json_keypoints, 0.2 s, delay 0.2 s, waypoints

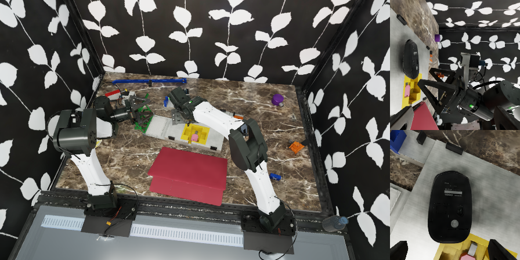R 407 52 97, 49 11 -87, 21 -98 -1, 84. L 392 213 167, 42 -91 -1, 2 -1 100, 84. Camera -175 -28 909, 54 4 -84, 9 -100 2
{"right": {"points": [348.5, 39.0, 200.7, 396.4, 103.1, 97.3, 417.8, 1.5, 96.4]}, "left": {"points": [341.9, 322.1, 168.1, 392.8, 212.7, 218.5, 390.9, 213.3, 114.7]}}

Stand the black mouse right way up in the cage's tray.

{"right": {"points": [360.2, 40.7, 177.5, 406.2, 104.7, 73.2, 428.6, 3.2, 72.5]}, "left": {"points": [342.9, 322.4, 167.7, 392.5, 212.5, 218.3, 391.2, 213.2, 114.4]}}
